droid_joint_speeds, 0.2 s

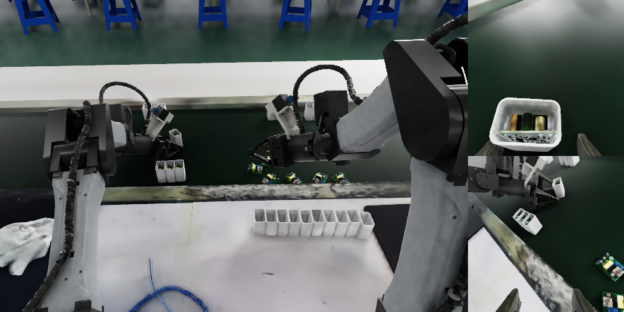R joints 3 109 52 14 -47 -8, 425 -56 129, 48 75 -46, 66 -65 -38, 45. L joints 11 163 121 -6 50 38, 628 184 -6, 56 -68 -48, -76 -65 4, 62. Camera -109 11 573, 76 -1 -65, -2 -100 -1

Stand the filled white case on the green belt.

[0.09, -0.05, 0.08, -0.27, 0.46, 0.48, 0.52, 0.02, -0.17, -0.16, -0.04, 0.00, 0.02, 0.33]
